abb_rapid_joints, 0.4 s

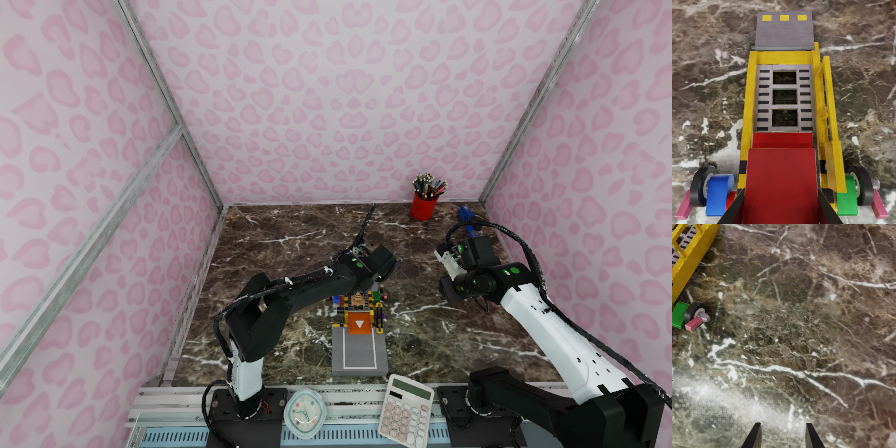R joints 12 64 55 -57 -3 -8, 250 -241 163, 40 14 -91, 34 -94 1, 28. L joints -53 108 82 -43 -25 -47, 316 1 106, 52 -1 -85, -2 -100 -1, 40. Camera -122 59 876, 65 1 -76, -1 -100 -2
T_ROB_R: MoveAbsJ [11.6,63.6,55.5,-56.8,-2.7,-7.7], vmax, fine, tool0;
T_ROB_R: g_MoveTo 28.3;
T_ROB_L: MoveAbsJ [-53.0,107.9,81.8,-42.8,-24.8,-47.0], vmax, fine, tool0;
T_ROB_L: g_MoveTo 39.8;

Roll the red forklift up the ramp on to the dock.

T_ROB_R: g_MoveTo 27.6;
T_ROB_L: MoveAbsJ [-57.6,104.0,78.0,-44.8,-26.9,-52.2], vmax, fine, tool0;
T_ROB_L: g_MoveTo 26.7;
